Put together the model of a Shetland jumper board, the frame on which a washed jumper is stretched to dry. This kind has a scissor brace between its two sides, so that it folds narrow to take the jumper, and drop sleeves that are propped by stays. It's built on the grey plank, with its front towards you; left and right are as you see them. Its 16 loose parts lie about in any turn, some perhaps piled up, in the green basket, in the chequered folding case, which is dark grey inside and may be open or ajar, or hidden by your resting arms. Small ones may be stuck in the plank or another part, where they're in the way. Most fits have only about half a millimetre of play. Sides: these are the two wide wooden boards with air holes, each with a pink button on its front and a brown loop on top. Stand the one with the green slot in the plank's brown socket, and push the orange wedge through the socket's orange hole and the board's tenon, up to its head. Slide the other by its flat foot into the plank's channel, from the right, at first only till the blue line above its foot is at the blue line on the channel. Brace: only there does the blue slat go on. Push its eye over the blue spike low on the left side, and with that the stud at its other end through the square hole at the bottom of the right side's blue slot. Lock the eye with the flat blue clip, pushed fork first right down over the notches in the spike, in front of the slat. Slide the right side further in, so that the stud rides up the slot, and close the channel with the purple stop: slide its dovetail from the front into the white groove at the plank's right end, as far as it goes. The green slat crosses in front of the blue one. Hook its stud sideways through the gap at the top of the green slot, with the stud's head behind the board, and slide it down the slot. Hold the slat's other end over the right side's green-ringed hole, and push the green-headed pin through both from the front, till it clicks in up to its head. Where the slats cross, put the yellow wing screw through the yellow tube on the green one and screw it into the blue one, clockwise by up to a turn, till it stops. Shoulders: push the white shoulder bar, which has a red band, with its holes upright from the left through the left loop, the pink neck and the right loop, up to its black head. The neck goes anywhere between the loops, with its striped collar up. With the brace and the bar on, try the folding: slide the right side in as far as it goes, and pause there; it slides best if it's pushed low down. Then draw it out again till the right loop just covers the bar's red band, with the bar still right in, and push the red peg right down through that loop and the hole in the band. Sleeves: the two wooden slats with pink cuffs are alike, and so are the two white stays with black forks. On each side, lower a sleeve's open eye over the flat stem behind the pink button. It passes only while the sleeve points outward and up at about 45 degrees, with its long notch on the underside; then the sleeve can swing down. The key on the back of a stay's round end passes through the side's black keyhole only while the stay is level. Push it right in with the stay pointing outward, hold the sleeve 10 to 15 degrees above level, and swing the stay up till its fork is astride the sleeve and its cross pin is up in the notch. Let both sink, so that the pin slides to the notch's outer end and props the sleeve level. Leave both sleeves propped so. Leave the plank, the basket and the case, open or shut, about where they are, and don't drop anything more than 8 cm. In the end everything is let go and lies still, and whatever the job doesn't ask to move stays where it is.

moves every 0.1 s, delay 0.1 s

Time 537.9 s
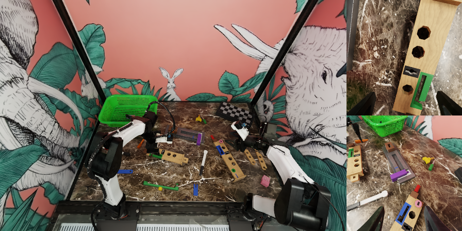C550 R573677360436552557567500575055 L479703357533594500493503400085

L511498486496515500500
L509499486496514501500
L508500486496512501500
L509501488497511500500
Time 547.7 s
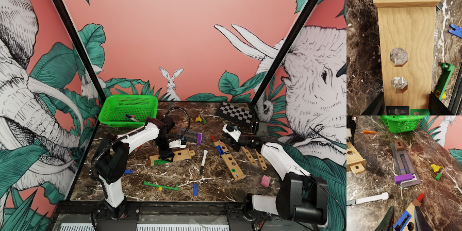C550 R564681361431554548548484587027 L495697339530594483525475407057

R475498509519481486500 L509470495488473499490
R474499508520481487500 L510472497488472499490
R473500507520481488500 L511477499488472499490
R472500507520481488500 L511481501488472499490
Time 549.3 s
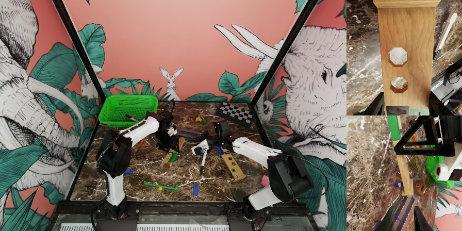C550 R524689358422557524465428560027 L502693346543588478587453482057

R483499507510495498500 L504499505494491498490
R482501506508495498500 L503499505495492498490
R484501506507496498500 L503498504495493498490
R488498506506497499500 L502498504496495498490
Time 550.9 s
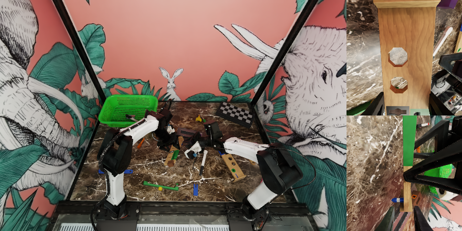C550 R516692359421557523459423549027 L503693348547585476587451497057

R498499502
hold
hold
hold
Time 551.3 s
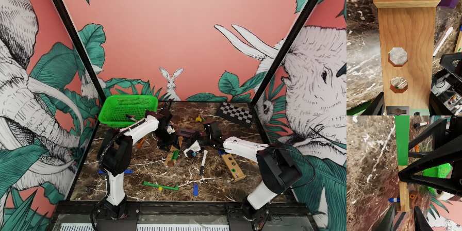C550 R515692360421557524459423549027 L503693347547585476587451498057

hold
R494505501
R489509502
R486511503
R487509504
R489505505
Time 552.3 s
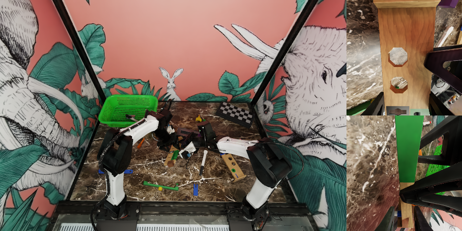C550 R509697361421557524459423550027 L503693347547585476587451498057

R493503503
R495502503
R497501502
hold
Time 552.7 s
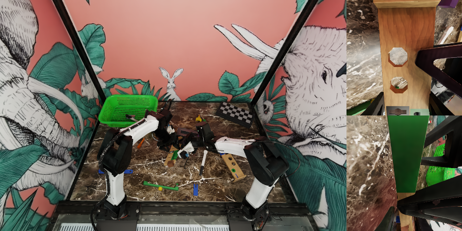C550 R508698362421557524459423550027 L503693347547585476587451498057

hold
hold
hold
R500500500500500500473
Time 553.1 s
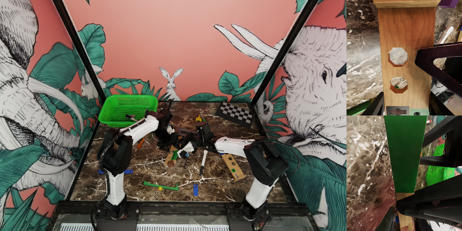C550 R508698362421557524459423549027 L503693347547585476587451498057

R500500500500500500473
R500500500499500500490
R500501500499500500491
R500500500499500500491
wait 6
L500500500500500500514
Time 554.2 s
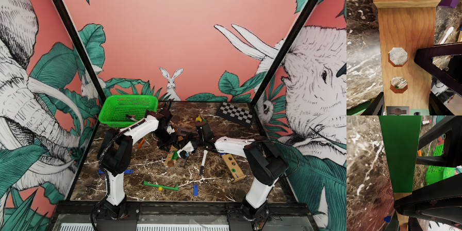C550 R508698362421557524459423549010 L503693347547585476587451498058

L500500501500500500513
L500500501500500500512
hold
R499498501
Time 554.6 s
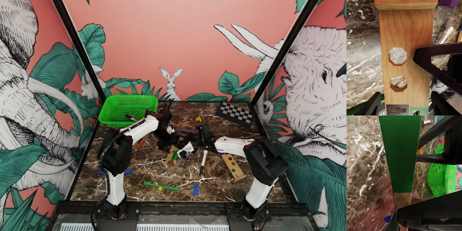C550 R508699362422558523459424551010 L503693347547585476587451498070

R499498501
R499498501 L496493502
R499498501 L492485503
R499498501 L488479505
R499498501 L485476506
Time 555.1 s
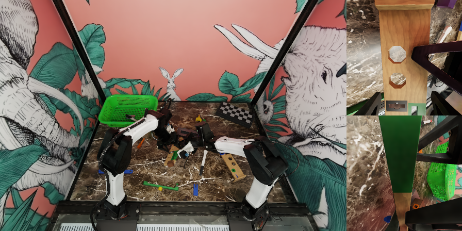C550 R508699362422558523459424551010 L502691348547585476587452498070

L481478506502502499500
L480481505504503498500
L477486505507505496500
L475488507511506494500
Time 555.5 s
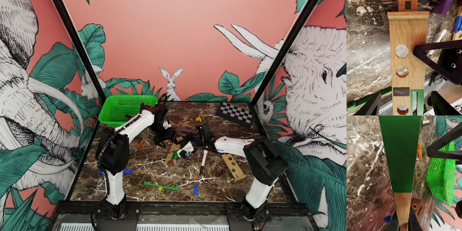C550 R507698362421557524460424550010 L496686352547585477587451497070

R499495501498502502491 L472488509517508492486
R498490504495504505491 L470492509520510491486
R494479494491505508491 L472494510523511491492
R491468485488504510491 L475495512524512492500
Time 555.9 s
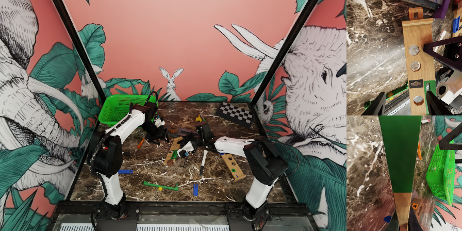C550 R507698362421557524462424553010 L487684354550585485584448488056

R491467482489503510491 L484494509521511493500
R491459474489502511491 L487494509520510494500
R494459469488502511491 L488494508520510495500
R497461464486502510491 L486494508520509495500
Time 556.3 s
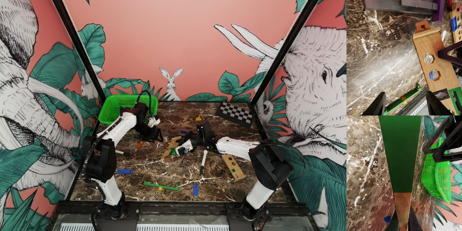C550 R505689359417551523471426561010 L480684356553585495581448473056

R501464471484503511491 L481493509523510496500
R504467481482506511491 L478494510527510496500
R506475502481509512491 L475497510529510497500
R507481519481511512491 L475499510531511497500
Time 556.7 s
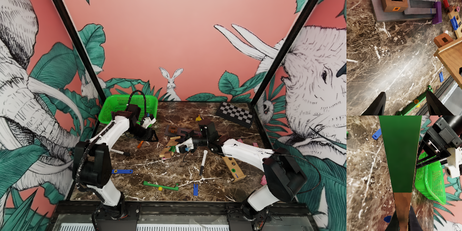C550 R503677353413544521482430570010 L473685357555583507578452459056

R506486534482512512491 L478500510529510498500
R504487545484512513491 L481501509527509498500
R501489545486510512491 L484500508525508499500
R500493543486509512491 L486499507524508499500
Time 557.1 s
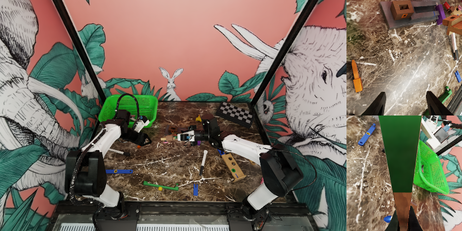C550 R505675363412539525498443582010 L464688358556580521575462446056

R500493543485508513491 L486498507523507500500
R500494537487507512491 L489497506521507500500
R500497537485506512491 L489497505519506500500
R498498536483506513491 L490497505519506501500
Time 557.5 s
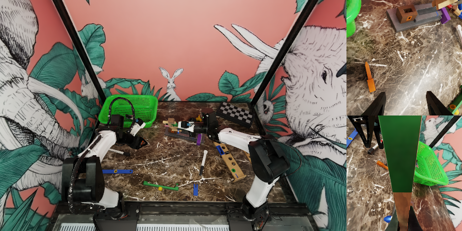C550 R506676376411535528511456589010 L459690358556577531573471438056

R497499534483505513491 L491496504517505501500
R498501531482504512491 L493495503516505501500
R498501523484503510491 L497493504513505500500
R497500520487502509491 L499494504510504499500
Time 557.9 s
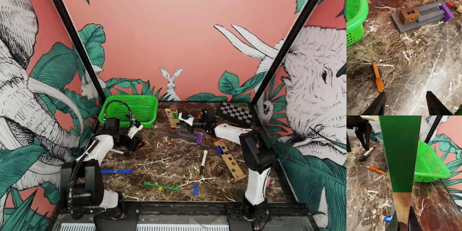C550 R505679387409530528521474594010 L455691358556574537572480433056

R498500514489502508491 L501494504508503499500
R499500512491501507491 L502495503507503499500
R500500512492501506491 L502495502506502499500
R500500513493501505491 L502496501505502498500
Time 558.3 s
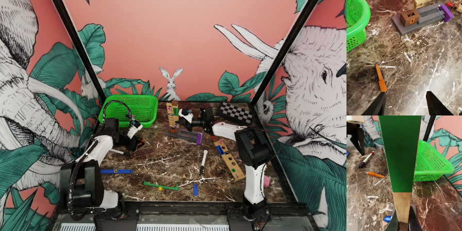C550 R503682391408528526524489596010 L455691359556573539570483431056

R500501512494501505491 L501496501504501498500
R500502511494501504491 L501496502503501499500
R501502508495501504491 L501498501
R501502508496500503491
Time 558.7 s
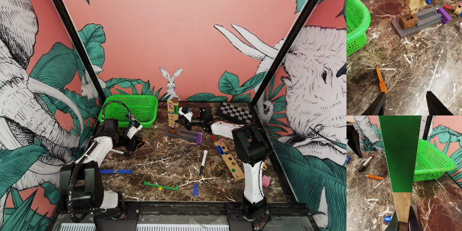C550 R503683393407527525525497597010 L455690359557571541569484430056

R501502508497500503491
R501503508498500503491
R502504507498501503491
R502501505
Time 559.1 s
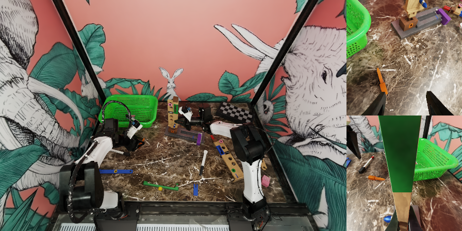C550 R502685394406526524525501597010 L455690359557571541569485430056

R503499505
R503498504
R503498504
R503499504
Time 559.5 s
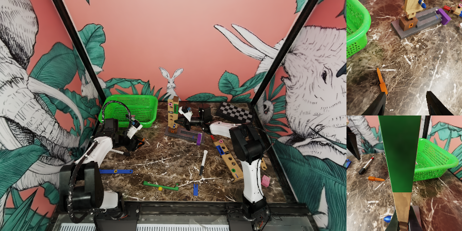C550 R502685395406525524526502597010 L455690359557571541569485430056

R503499504
R503500503
R502500502
hold
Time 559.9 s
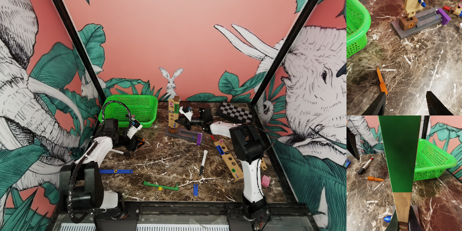C550 R503685395406524525526502597010 L455690359557571541569485430056

hold
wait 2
R499501500
R498502500501500499491
R497503499
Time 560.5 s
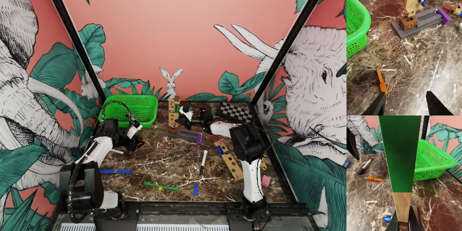C550 R503685395406524525526502597010 L455690359557571541569485430056

R496504498501499499491
R497504499
R498504500
R498503500
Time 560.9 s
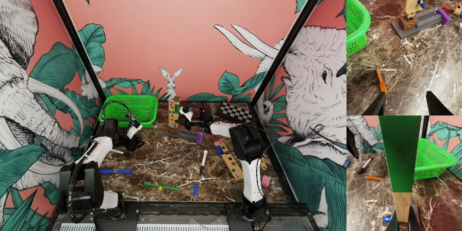C550 R503687395406525524526503597010 L455690359558571541569484430056

R498502500
R498502500
R498502500
R498502500
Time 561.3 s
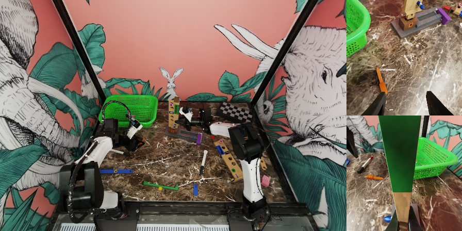C550 R503687396406525525526503597010 L455690359558571541569484430056

hold
hold
hold
hold
hold
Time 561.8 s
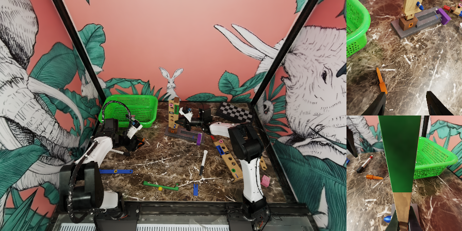C550 R503688396406525525526502597010 L455690359558571541569484430056

R498501499
R497502498502500499491
R497503498
R497504498
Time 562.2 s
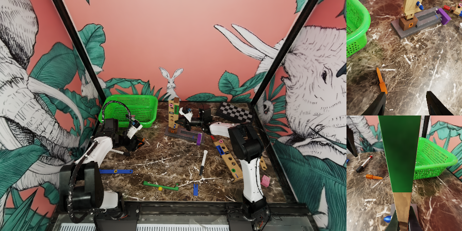C550 R503688396406524525525500597010 L455690359557571541569484430056

R498505498
R499507499
R500509499
R501511500
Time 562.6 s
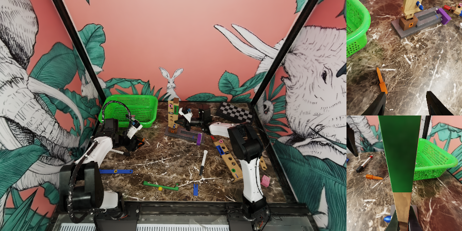C550 R502688396406524524525499597010 L455690359557571541569485430056

R501510500
R501508499
R501507499
R501507499
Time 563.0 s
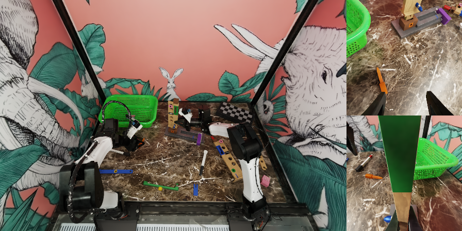C550 R502689396406524524525499597010 L455690359557571541569485430056

R501507499
R501507499
R501507499
R501507499
R501507499
R501506499
R500506499497501499491
R500506499497501499491
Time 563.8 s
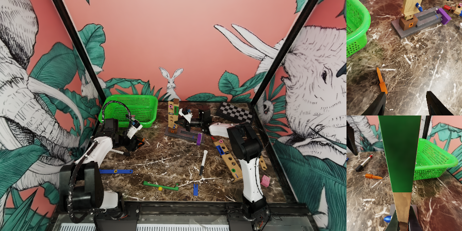C550 R502689396406523524525498597010 L455690359557571541569485430056

R500506499497501499491
R501502500
R501497500498501499491
R502497501
R502496501497502499491
R502496501497502499491
R502497501497502499491
R502497501497502499491
R502497501497502499491
R502497501497501499491
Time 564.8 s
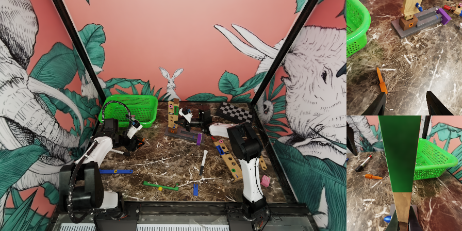C550 R502689396406523525525499597010 L455690359557571541569485430056

R502497501
R501492501
R501490501
R501490500
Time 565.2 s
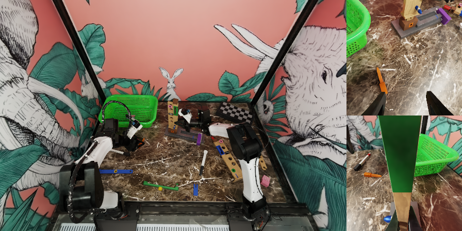C550 R502691396407527526527502596010 L455690359557571541569485430056

R500490499
R500490499
R500490499
R500490499
R500491499
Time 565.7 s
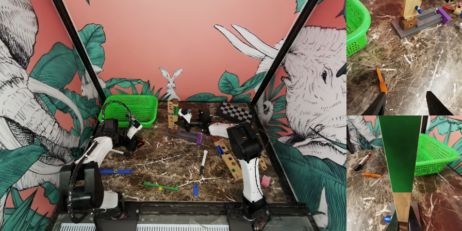C550 R502691396407527526527502596010 L455690359557571541569485430056

R500491499
R501494499502498502491
R502497499502498502491
R502498499502498503491
R502497499502498503491
R502496499502498502491
R502496499502498502491
R502495499
